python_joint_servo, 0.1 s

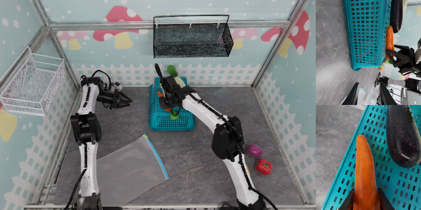R joints 34 135 127 -47 7 11, 505 9 124, 53 21 -82, 36 -93 -1, 33. L joints 6 156 153 -94 65 9, 507 206 125, 5 -90 -43, 0 -43 90, 31. Camera -121 48 887, 63 0 -78, 0 -100 0
right.servo_j([0.588, 2.358, 2.219, -0.823, 0.117, 0.192])
right.gripper.move(0.033)
left.servo_j([0.105, 2.719, 2.673, -1.639, 1.130, 0.158])
left.gripper.move(0.031)

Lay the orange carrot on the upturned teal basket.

right.servo_j([0.589, 2.338, 2.179, -0.793, 0.144, 0.196])
right.gripper.move(0.030)
left.servo_j([0.104, 2.710, 2.652, -1.644, 1.131, 0.157])
